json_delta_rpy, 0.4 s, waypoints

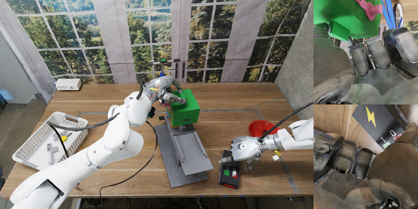R 458 -275 78, 20 -6 -98, -25 -97 0, 93, tips -52 -114 238, -50 -225 238, -11 -149 138, 9 -149 135, 27 -154 126. L 567 -29 348, 18 -61 -77, 96 28 1, 34, tips -55 145 233, -54 189 233, -27 152 133, -6 155 129, 17 164 122. Camera 30 38 850, 70 4 -71, 5 -100 0

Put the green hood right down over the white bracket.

{"right": {"rotation": {"roll": 0.0, "pitch": -0.1, "yaw": 0.0}, "grip": 1.00, "thumb": {"thumb_x": 0.2, "thumb_y": -0.5, "thumb_z": 0.1}, "index": {"index_x": 0.3, "index_y": 0.8, "index_z": 0.2}}, "left": {"position": {"x": 0.0, "y": 0.0, "z": -19.4}, "rotation": {"roll": -0.4, "pitch": 0.4, "yaw": 0.2}, "grip": 0.00}}
